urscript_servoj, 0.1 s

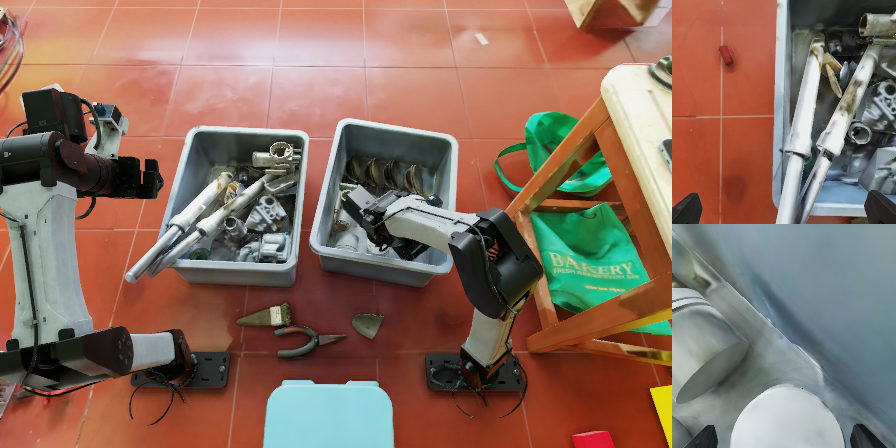R joints 39 106 66 -54 38 96, 304 -197 55, 35 -51 -79, -83 -56 -1, 76. L joints 13 77 98 -83 6 11, 278 355 306, 47 0 -88, 0 -100 -1, 95. Camera -121 -12 903, 47 0 -88, 1 -100 1
servoj([0.6877, 1.8581, 1.1575, -0.9338, 0.6614, 1.6838]) # right
rq_move(50) # right
servoj([0.2300, 1.3407, 1.7066, -1.4538, 0.1069, 0.1980]) # left
rq_move(0) # left

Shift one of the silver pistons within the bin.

servoj([0.6908, 1.8695, 1.1494, -0.9256, 0.6785, 1.6890]) # right
